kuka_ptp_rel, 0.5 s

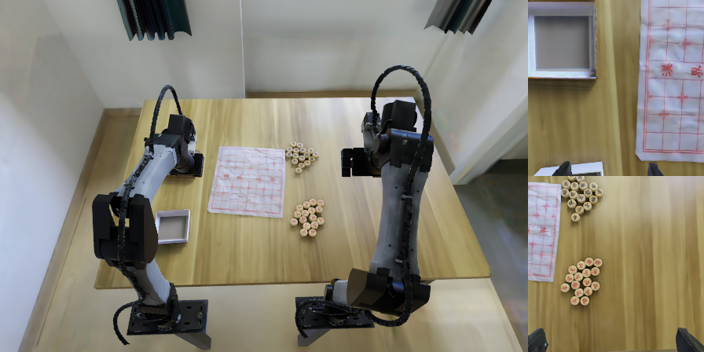R joints -14 78 99 -83 -5 -11, 281 -284 321, 48 -3 -88, -3 -100 2, 93. L joints -7 100 81 -50 0 -2, 401 183 146, 37 -4 -93, -9 -100 1, 52. Camera -157 -13 932, 56 -3 -83, -3 -100 2

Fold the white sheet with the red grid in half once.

L: PTP_REL {A1 -2.98, A2 14.51, A3 2.89, A4 10.20, A5 -0.86, A6 -2.12}
L: GRIP(46.9)
